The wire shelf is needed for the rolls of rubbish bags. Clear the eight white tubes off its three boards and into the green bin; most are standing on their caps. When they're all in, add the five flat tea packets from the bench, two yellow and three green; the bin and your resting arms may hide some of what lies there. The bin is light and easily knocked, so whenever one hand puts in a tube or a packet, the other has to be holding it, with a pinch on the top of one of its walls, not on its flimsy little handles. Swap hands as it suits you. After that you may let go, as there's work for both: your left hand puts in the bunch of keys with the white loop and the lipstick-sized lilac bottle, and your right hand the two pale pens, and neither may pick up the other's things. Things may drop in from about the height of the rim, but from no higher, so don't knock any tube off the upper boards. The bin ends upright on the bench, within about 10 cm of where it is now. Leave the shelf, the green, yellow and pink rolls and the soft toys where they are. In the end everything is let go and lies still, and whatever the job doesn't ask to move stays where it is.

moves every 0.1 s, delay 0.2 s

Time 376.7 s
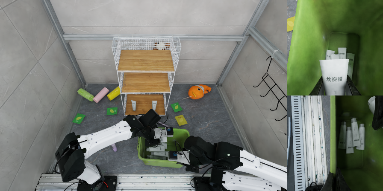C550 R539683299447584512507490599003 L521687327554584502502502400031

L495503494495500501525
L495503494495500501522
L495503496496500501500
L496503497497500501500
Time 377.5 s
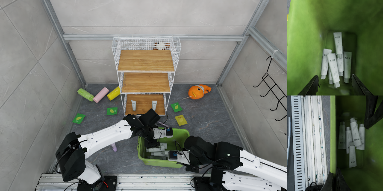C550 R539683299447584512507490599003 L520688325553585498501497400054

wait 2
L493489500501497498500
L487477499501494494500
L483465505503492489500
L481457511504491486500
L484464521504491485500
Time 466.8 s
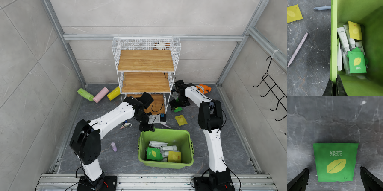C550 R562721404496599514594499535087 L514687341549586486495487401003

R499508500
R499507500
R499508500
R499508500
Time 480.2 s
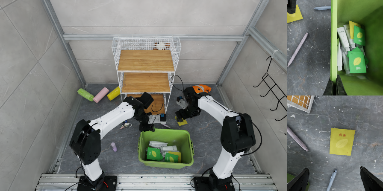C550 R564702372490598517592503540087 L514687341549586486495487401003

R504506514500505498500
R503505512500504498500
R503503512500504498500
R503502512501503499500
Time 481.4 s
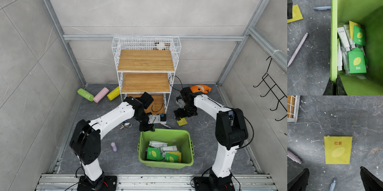C550 R564708376494599515594501533087 L514687341549586486495487401003

R502498503
R502501500
R502501499
hold
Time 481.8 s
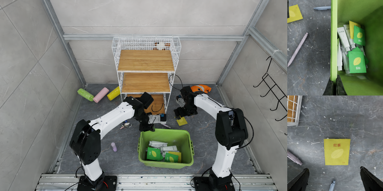C550 R564707378494598517595500532087 L514687341549586486495487401003

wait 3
R499509504
R499518508501498500500
R498525509
R498527509502498501500
R499527505
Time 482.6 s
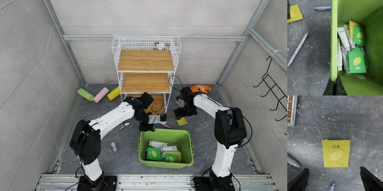C550 R565709378495599516595500532087 L514687341549586486495487401003

R500527501
R500525499500498500500
R499522497
R499517496499498500500
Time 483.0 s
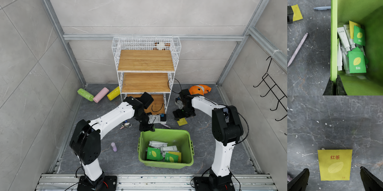C550 R564716381494598517595500532087 L514687341549586486495487401003

R500514495
R500510495
R500508494
R500508494
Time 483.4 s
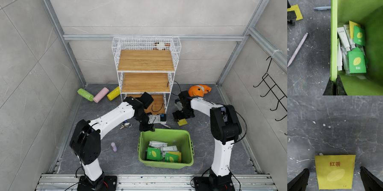C550 R564721381494598517595500532087 L514687341549586486495487401003

R500508494
R500508494
R500508494
R500508494498498500460
R500508494498498500460
R499508493498498500460
R499508493498498500460
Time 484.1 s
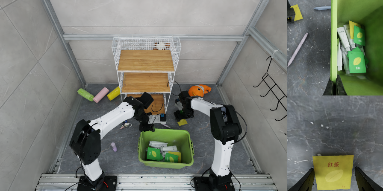C550 R565721382496598518595499531065 L514687341549586486495487401003

R499508493498498500460
R499508493498498500460
R500501491497498500490
R501494488495498499490
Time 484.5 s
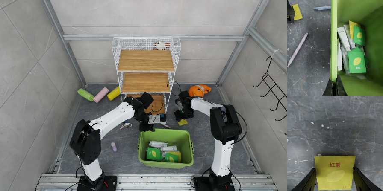C550 R565721382495598518595499532062 L514687341549586486495487401003

R500478491497498500490
R499463495
R498464498
R497468502503499501490
R497477499503499501490
R498481498
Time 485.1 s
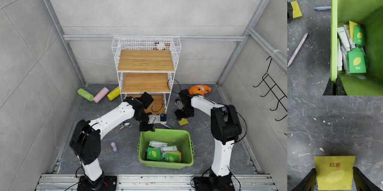C550 R565717381496599514595499533062 L514687341549586486495487401003

R498482500503499501490
R498482501503499501490
R498483502503499501490
R498489502
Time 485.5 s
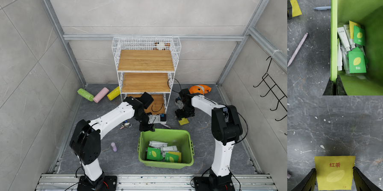C550 R565716380496599514595499533062 L514687341549586486495487401003

R499494503
R499499502
hold
hold
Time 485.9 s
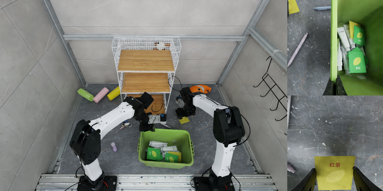C550 R565712380496599516594499533062 L514687341549586486495487401003

hold
R499493494501495502490
R499485487502490503490
R500473475503483504490
R500466465503478505490
R501463458503475505490
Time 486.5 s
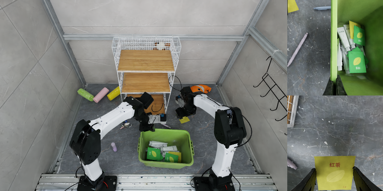C550 R565708379493598518592499538062 L514687341549586486495487401003

R502463455502474506490
R502465453502474506490
R501465452502474506490
R498467450503475506490
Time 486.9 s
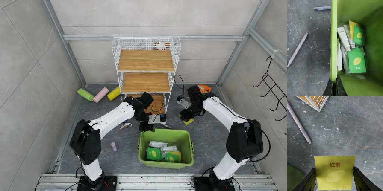C550 R565695370485596523583499556062 L514687341549586486495487401003

R495469449504476506490
R492476451504478505490
R490481454503480504490
R487488458502482504490
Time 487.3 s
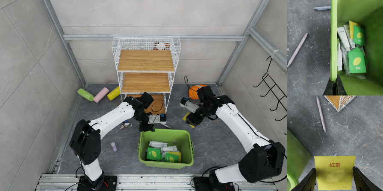C550 R565679357474592528567497574062 L514687341549586486495487401003

R483493459501483503490
R481497460501484503490
R479498461502486503490
R478502463502488502490
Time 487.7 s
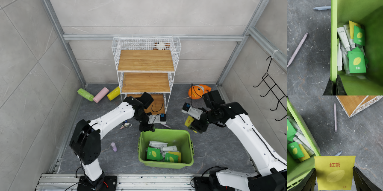C550 R561669343465588531551491585062 L514687341549586486495487401003

R476505464502489502490
R474510468500490501490
R473514472499492500490
R470520478497493499490
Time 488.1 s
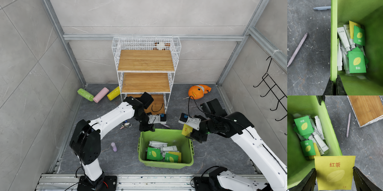C550 R553666330457585529536486592062 L514687341549586486495487401003

R468524483496493498490
R476520492496497498490
R481525498495498497490
R484529501494499497490
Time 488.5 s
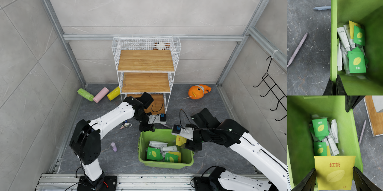C550 R544670320454586521522488597062 L514687341549586486495487401003

R485532499493497496490
R487526499494498497490
R491522499495499498490
R495520498495500498490
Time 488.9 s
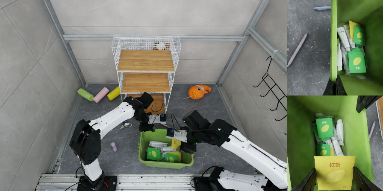C550 R540676319456589515518492598062 L514687341549586486495487401003

R498522497495500498490
R498522497494500498490
R498521497494500498490
R498519498494500498490
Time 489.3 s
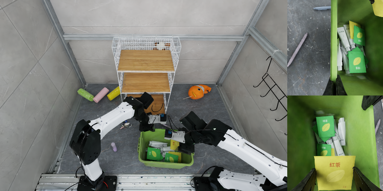C550 R539679319458590514517493598062 L514687341549586486495487401003

R498519497495500498490
R499519497495500498490
R499516497496500498490
R498513498496500499490
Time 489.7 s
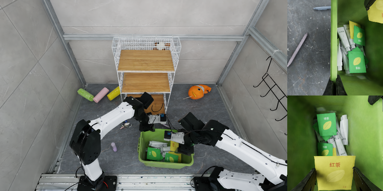C550 R540682318459591511517496599062 L514687341549586486495487401003

R498512499496500499527
R498512499496500499527
R498512499496500499523
R498511499497500499500
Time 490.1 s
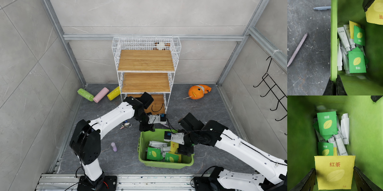C550 R540683318460591510516496599075 L514687341549586486495487401003

R498509499
R499505499
R499502500
hold
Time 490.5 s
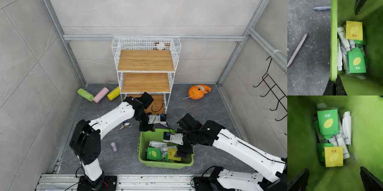C550 R540685318461592508516499599087 L514687341549586486495487401003

hold
hold
hold
L500500500500499500540
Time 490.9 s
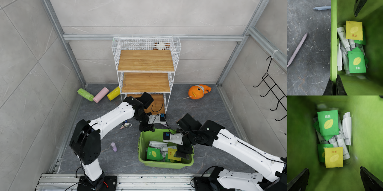C550 R539686318460592508516499599087 L514687341549586486495487401003

L500500500499499500540
L501498500499499500527
L502496500
L503496501
L503496501
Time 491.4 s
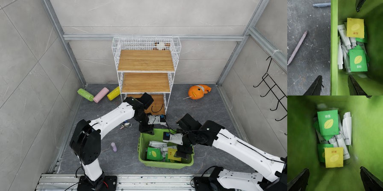C550 R539686318461592508516499599087 L513689341547587487495488401043

L503496501
L503496501
L503496500
L502498500
L495488497497500499500
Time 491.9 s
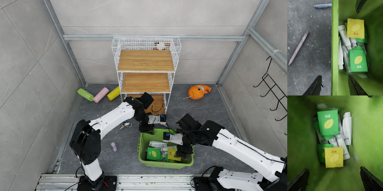C550 R539686318461592508516499599087 L513688342547587488495489401043

L488478494495501500500
L479471495496502500500
L471471497496503500500
L464478499497503499500
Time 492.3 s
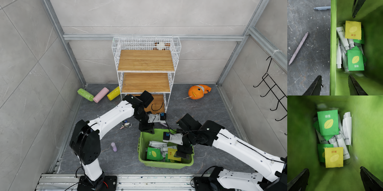C550 R539686318461592508516499599087 L512684341548587486495487401043

L461481501499504498500
L461487506502504497517
L462490511505503497517
L464498514507503496522
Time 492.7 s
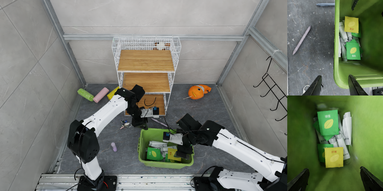C550 R539686318461592508516499599087 L502679344548586483496483402048

L465505514507502497514
L467514512506502497512
L469520512507502497505
L472522514508502497500
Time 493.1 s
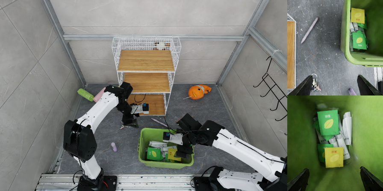C550 R539686318461592508516499599087 L492679350549586487498486401073

L473522516509502497500
L474522518510501497500
L474525519509501497500
L474529519507501498500
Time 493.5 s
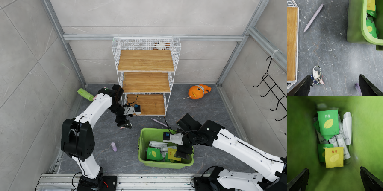C550 R539686318461592507516499599087 L481688355550586491501489401078

L475531521506500498500
L484525514504501498500
L485524512503501498500
L487521511503501498500
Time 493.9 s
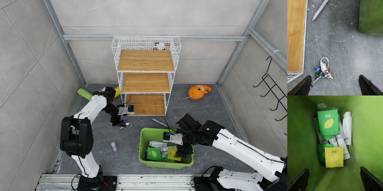C550 R539686318461592507516499599087 L472695362551586497504494400078

L486522511
L488519507
L491516504501501499500
L492514502
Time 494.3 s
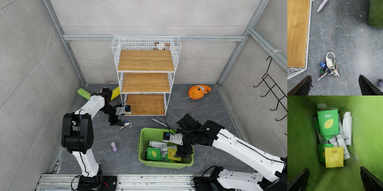C550 R539686318461592507516499599087 L468701366552586499505496400078

L492514502501500499500
L492514501
L493514500
L493513499499500499500
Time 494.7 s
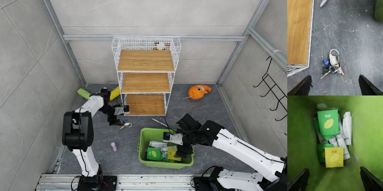C550 R539686318461592507516499599087 L465704369552586501506498400078

L493513499
L494512499
L496510498
L497508497
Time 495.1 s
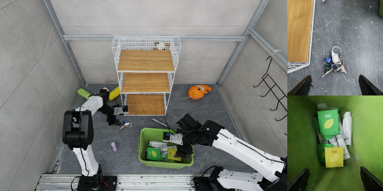C550 R539686318461592507516499599087 L463706370552586502507498400078

L498506496
L498505496
L499505496
L498505496
